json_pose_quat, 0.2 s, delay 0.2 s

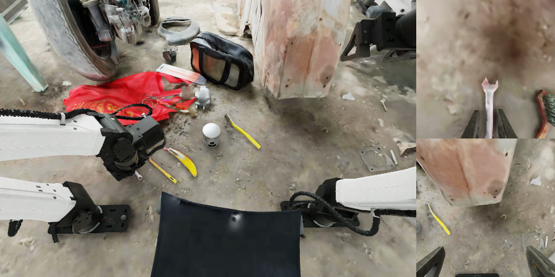R 272 -358 312, 47 0 -88, -2 -100 -1, 93. L 153 236 15, 22 27 -94, 72 -70 -3, 21. Camera -94 4 560, 53 -2 -84, -2 -100 1
{"right": {"position": [0.272, -0.358, 0.312], "rotation": [0.003, -0.970, 0.011, -0.241], "gripper": 0.093}, "left": {"position": [0.153, 0.236, 0.015], "rotation": [0.082, -0.908, -0.380, -0.156], "gripper": 0.021}}

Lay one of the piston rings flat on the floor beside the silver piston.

{"right": {"rotation": [0.003, -0.970, 0.011, -0.242], "gripper": 0.094}, "left": {"position": [0.177, 0.212, 0.067], "rotation": [0.057, -0.915, -0.373, -0.144], "gripper": 0.028}}
